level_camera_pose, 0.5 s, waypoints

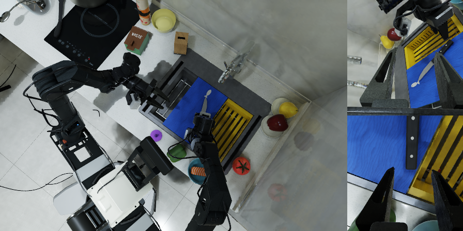R 106 1043 128, 9 94 34, 96 1 -27, 41. L -38 888 223, 83 22 -51, -47 77 -44, 42. Camera 1320, 0 98 19, 100 0 0
R526761282509594534596501473041 L491722306583522449453577456042

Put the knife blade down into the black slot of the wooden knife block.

R528773286510594533596500472035 L491722306583522449453577456040
